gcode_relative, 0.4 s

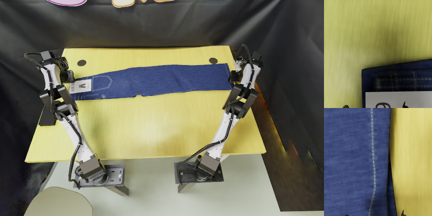R 527 -507 49, 44 1 -90, 1 -100 -1, 44. L 551 480 46, 42 4 -90, 11 -99 1, 45. Camera -156 -31 877, 51 -3 -86, -4 -100 2

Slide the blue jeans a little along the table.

T1 G91 G1 X0.0 Y0.2 Z0.4 A-0.1 B-0.1 C0.0 S43.9
T2 G91 G1 X0.0 Y0.4 Z0.0 A0.0 B0.0 C0.1 S44.3
